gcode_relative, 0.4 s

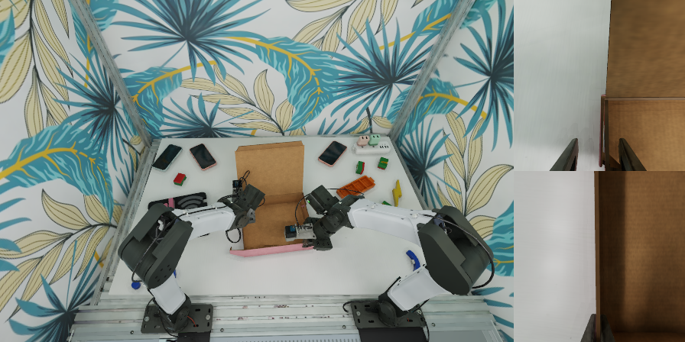R 201 -89 48, -6 40 -91, 99 10 -2, 2. L 328 133 49, 57 8 -82, 10 -99 -3, 35. Camera -128 65 859, 62 0 -78, -2 -100 -2

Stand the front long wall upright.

T1 G91 G1 X0.1 Y-0.1 Z-0.4 A-0.2 B-0.2 C-0.2 S0.0
T2 G91 G1 X-8.4 Y3.5 Z6.0 A0.4 B2.5 C-0.4 S35.8
